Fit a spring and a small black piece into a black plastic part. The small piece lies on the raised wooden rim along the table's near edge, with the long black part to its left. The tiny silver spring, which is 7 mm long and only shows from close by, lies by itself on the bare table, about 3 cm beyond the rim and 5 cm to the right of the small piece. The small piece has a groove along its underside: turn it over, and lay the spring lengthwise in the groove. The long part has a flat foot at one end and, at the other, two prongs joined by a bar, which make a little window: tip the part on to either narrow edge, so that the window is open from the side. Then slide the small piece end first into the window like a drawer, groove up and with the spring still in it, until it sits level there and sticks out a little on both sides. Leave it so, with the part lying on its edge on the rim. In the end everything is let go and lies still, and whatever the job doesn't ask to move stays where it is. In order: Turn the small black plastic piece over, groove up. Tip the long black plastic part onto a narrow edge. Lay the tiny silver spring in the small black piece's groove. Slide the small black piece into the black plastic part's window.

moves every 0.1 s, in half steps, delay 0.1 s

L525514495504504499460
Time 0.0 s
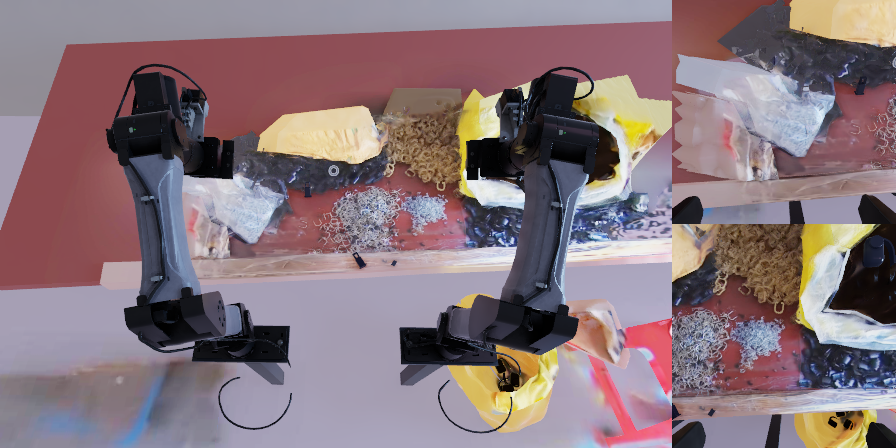C563 R572660365501587548600499501092 L439661363500588548600501498092

L551528486510508498460
L550524487510508498462
L554510487519506496483
L555506496525504497491
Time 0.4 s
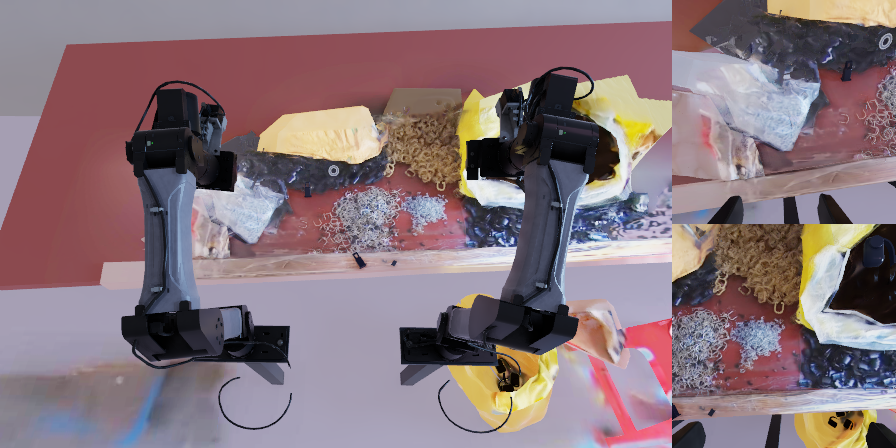C563 R572660365501587548600499501092 L446667360505588548600499492036

L571524490524508496500
L548510499519502496500
L544506504522500497500
L549510505524500496500
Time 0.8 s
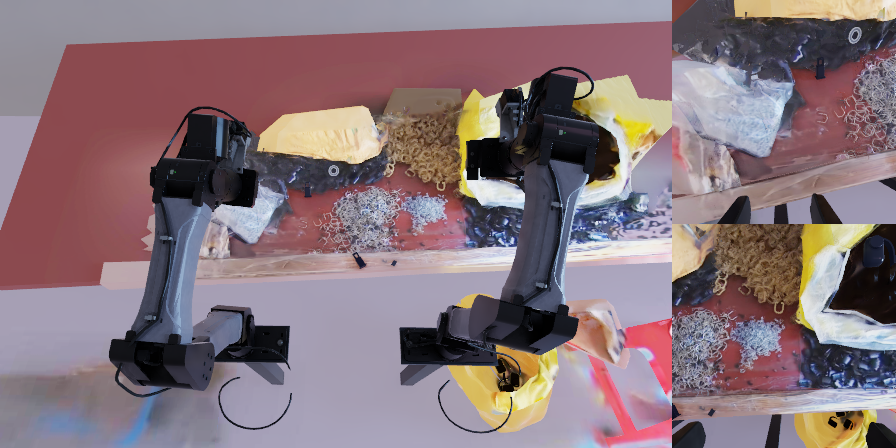C563 R572660365501587548600499501092 L458673357510584553599498484036

L569524494524504496500
L546508500521500495500
L542502505524496493500
L549506507526496492500
